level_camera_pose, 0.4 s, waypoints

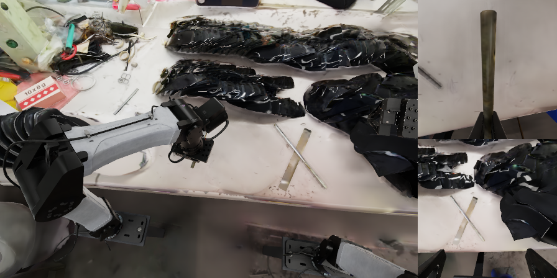R 378 420 227, 5 88 48, 99 0 -11, 95. L -47 659 239, 4 100 4, 94 -3 -34, 9. Camera 733, -1 91 41, 100 1 0
R595605307505588548599500489095 L488665310504600504594497466009

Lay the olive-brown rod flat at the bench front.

L497672305501600500600499498000
